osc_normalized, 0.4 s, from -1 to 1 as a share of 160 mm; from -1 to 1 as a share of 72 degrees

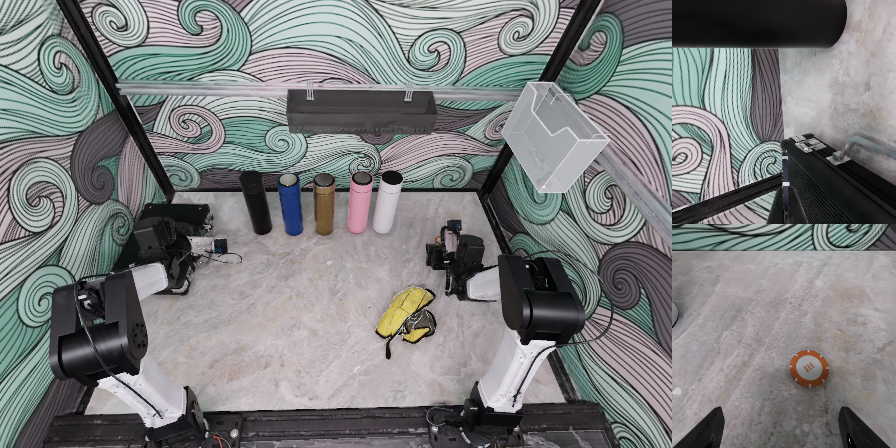R 462 -330 46, 86 0 -51, 0 -100 0, 75. L 467 367 129, 88 -18 -44, -44 5 -90, 3. Camera -94 21 828, 64 -3 -77, -2 -100 2

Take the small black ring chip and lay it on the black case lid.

[0.020, 0.038, 0.000, -0.007, 0.004, 0.028, -0.53, 0.057, 0.390, -0.112, 0.014, 0.082, 0.188, 1.00]
